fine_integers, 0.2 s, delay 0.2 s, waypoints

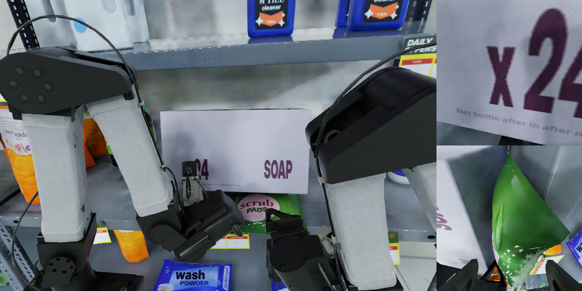R 153 -36 25, 94 32 -15, -14 -5 -99, 75. L 226 146 50, 97 20 -16, 20 -98 -4, 0. Camera -249 1 419, 89 14 -44, 13 -99 -6
15269,-3625,2525,-14693,10552,-9066,7485,22567,14606,4998,-22717,-1917,-19210,0

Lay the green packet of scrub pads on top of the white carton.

16064,-3134,2038,-14736,10648,-8955,7476,23289,14195,7687,-22506,-2365,-19609,0
